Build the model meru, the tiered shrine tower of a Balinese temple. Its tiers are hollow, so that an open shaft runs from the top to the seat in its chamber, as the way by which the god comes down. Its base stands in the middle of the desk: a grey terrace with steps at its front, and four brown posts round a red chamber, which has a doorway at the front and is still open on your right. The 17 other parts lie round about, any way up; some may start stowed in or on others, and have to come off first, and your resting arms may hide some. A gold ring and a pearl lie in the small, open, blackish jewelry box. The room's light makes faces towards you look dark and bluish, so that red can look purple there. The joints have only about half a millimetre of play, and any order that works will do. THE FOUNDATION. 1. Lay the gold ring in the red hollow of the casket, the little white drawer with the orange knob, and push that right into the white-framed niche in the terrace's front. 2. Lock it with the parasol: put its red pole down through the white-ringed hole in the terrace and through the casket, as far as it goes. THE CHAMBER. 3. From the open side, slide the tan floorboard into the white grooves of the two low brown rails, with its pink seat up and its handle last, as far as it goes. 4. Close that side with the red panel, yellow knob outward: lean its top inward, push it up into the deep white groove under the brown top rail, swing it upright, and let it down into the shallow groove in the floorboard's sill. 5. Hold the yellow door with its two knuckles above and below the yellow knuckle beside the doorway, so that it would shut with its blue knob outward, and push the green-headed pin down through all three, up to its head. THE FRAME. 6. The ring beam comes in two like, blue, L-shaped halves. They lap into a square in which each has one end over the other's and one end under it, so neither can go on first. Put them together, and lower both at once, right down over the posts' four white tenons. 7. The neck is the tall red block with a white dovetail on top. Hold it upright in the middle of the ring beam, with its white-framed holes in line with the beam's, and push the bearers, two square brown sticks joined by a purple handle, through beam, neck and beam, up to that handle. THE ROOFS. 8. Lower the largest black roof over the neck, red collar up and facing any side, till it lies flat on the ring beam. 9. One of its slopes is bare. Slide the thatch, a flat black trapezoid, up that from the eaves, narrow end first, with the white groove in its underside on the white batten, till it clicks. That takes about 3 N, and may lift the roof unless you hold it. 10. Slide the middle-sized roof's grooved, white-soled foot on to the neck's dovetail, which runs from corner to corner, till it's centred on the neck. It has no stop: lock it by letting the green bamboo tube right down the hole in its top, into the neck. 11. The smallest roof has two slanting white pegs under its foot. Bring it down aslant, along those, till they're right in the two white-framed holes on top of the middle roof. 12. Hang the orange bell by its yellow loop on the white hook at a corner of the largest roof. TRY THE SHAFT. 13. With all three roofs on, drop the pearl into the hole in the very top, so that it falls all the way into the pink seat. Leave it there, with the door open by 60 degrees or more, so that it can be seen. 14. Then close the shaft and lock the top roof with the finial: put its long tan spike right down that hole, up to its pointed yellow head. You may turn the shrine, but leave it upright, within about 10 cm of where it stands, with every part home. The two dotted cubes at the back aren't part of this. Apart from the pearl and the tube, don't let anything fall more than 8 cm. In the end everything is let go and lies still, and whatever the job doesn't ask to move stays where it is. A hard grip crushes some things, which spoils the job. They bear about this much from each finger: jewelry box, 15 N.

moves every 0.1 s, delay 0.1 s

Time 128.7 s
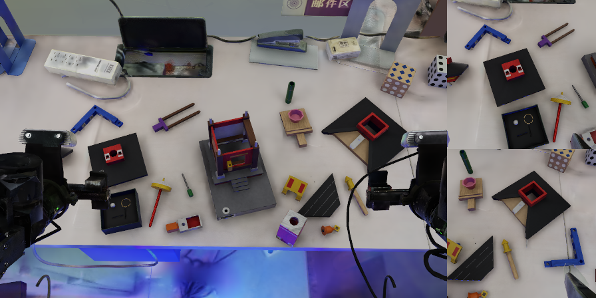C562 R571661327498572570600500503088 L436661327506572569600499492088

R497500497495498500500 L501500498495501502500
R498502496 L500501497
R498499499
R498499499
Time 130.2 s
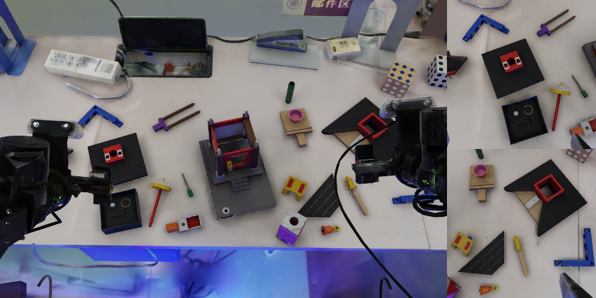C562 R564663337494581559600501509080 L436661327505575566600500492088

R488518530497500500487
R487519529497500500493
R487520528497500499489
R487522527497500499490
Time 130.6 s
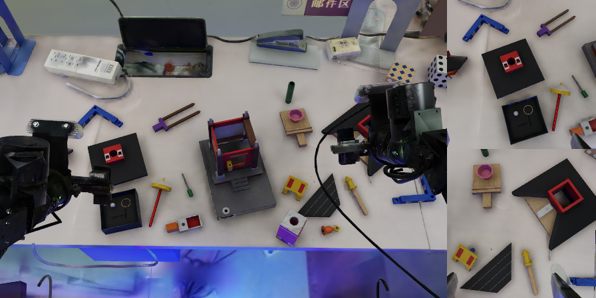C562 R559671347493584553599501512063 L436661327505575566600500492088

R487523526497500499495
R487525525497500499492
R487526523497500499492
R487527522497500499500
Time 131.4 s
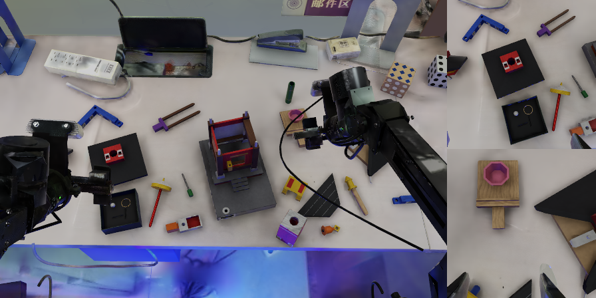C562 R547693363492590543599501516051 L436661327505575566600500492088

R490526514498500500500
R492521512
R494517510499500500500
R495511507
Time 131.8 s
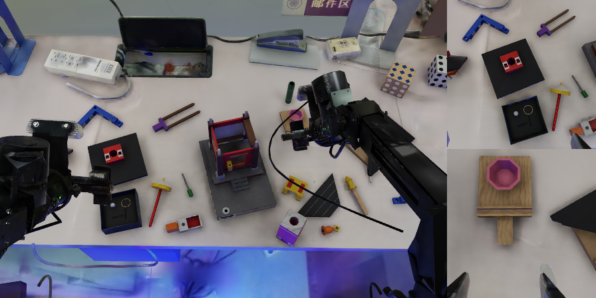C562 R544703367492591540599501517051 L436661327505575566600500492088

R497509506
R498509505
R499508505
R500508504
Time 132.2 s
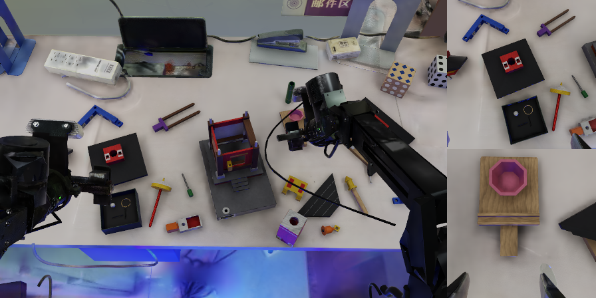C562 R543706369492591540599501517051 L436661327505575566600500492088

R500508504
R500508503
R500508503
R500506502
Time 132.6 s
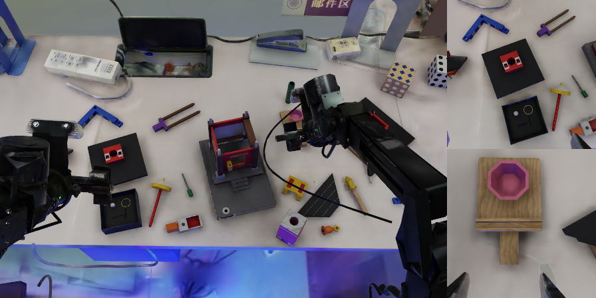C562 R542709370492591540599501517051 L436661327505575566600500492088

R500504501
hold
hold
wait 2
R499506502
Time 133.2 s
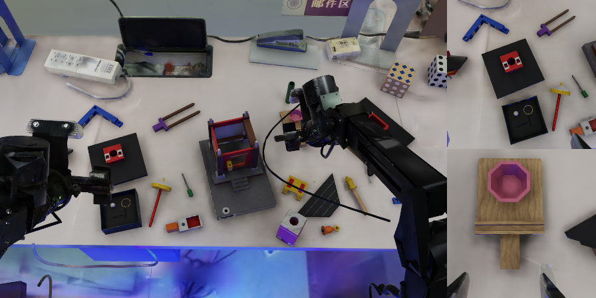C562 R542709371492591540599501517051 L436661327505575566600500492088

R498510504
R498509504
R499506504
R499504505501500499500
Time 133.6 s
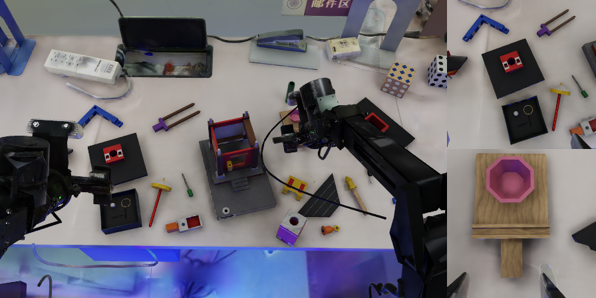C562 R541713371492592540599501517051 L436661327505575566600500492088

R498505505
R499505504
R499505504
R500505505
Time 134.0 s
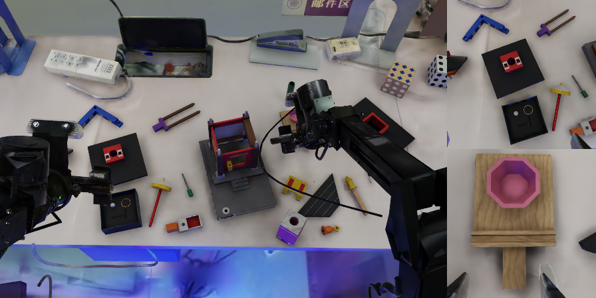C562 R541716373492591540599501517051 L436661327505575566600500492088

R501503504
R501500503
R501498502
R501498502501501499460
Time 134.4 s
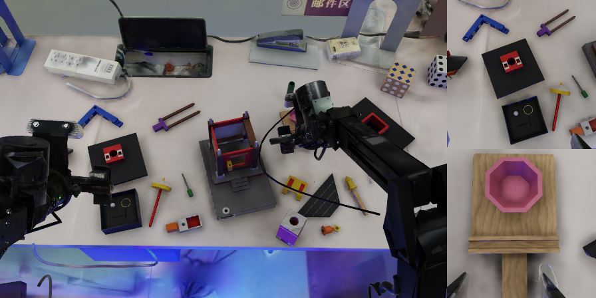C562 R541717373492591540599501517051 L436661327505575566600500492088

R501498502501501499460
R501498501501500500472
R500499501500500500491
R500499501500500500492
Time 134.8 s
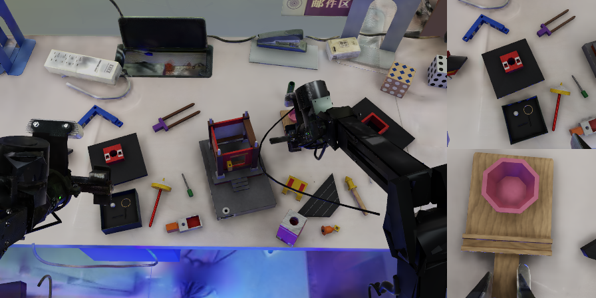C562 R541717374493591540599500516018 L436661327505575566600500492088

R501499500500500500492
hold
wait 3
L500485495
L500471490
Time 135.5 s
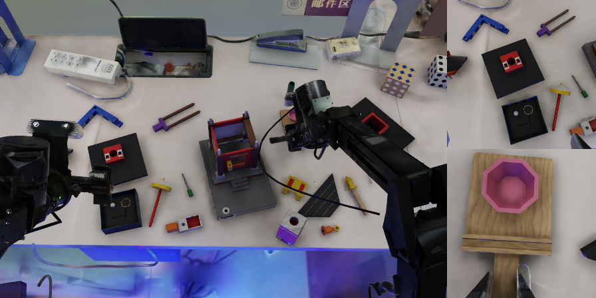C562 R541716374493591540599500516018 L436659326505575566600500491088

L499474490
L504478498500501498500
L510474506500502497500
L514468511502503496500
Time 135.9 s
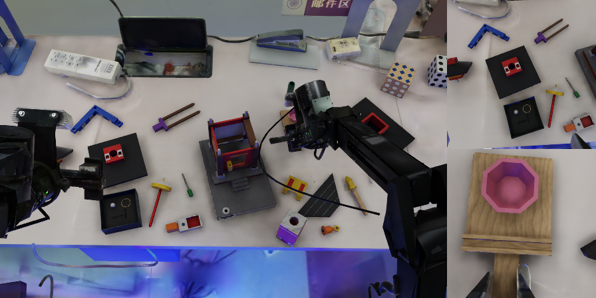C562 R541717373493591540599500516018 L437647326507573568600500491088

L510481506501502497500
L515492512501503496500
L521496521502505494500
L527494529504506493500
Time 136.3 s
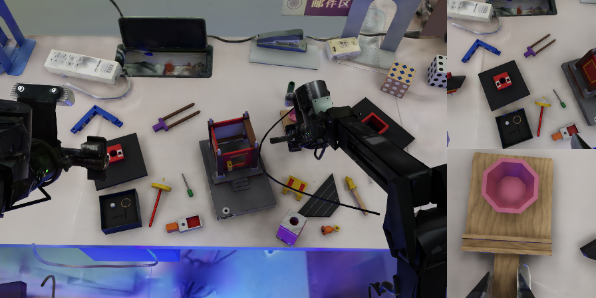C562 R541717373493591540599500516018 L443642331513572569599496486088

L519493520504504494500
L520499518504504494500
L525505520504505493500
L530510526505506492500
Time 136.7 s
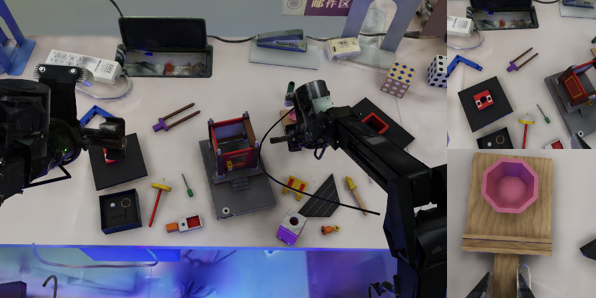C562 R541716374493591540599500516018 L451642340521567571598490481088

L521507518504505494500
R499494500 L522507516505505493500
R499487500 L527512516505506492500
R499481501 L532516519505507491500
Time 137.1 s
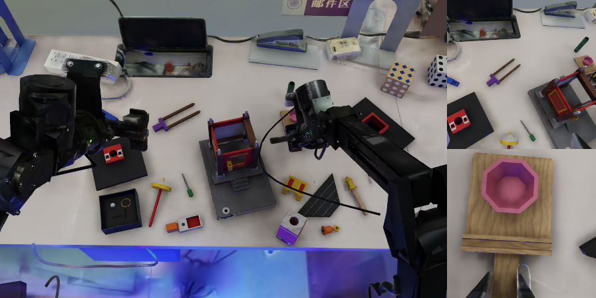C562 R541715373494592540599500516018 L459647346530563572595483474088

R499486502 L523509514504505493500
R500481501 L522510510505505493500
R502473500499498499490 L526516509506507492500
R502465501 L531521510506508491500
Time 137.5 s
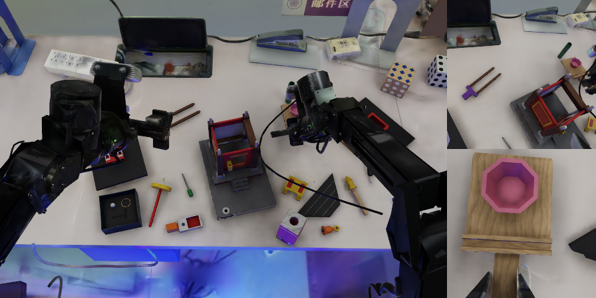C562 R541707374494591540599500517018 L468654350540557572592478467088

R502476500 L523511508505506493500
R501484498498494498490 L521511505505506493500
R500486498496490497490 L524517503505507492500
R499483500496488498490 L528525502505508492500
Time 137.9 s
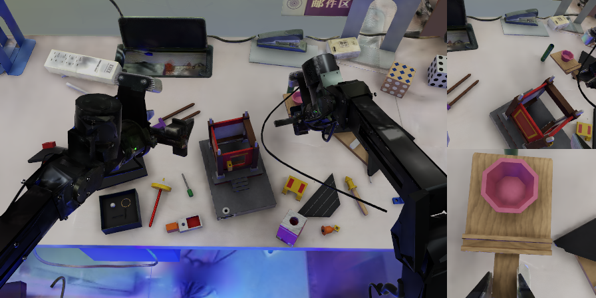C562 R541697375493592539597498523018 L476662353549550571587472459088

R499492498496491498490 L521515501504507494500
R499499497496490498490 L517514499505506494500
R499502498496488498490 L518520497505506493500
R499502499496487498490 L521529496504507493500
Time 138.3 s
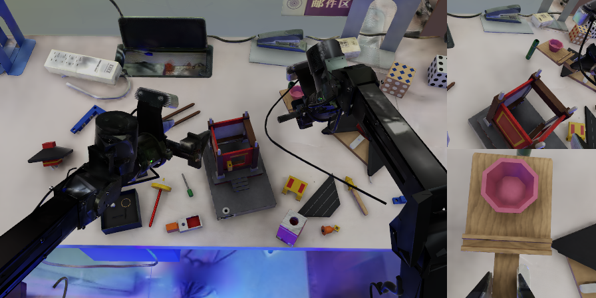C562 R541693374490593535594497535018 L483672352557545569582469452088

R499502499497491498490 L516517497504506494500
R498503499497490499490 L512515496504505494500
R498504499497488499490 L511522493504505494500
R498504499496487499490 L511532491503505495500
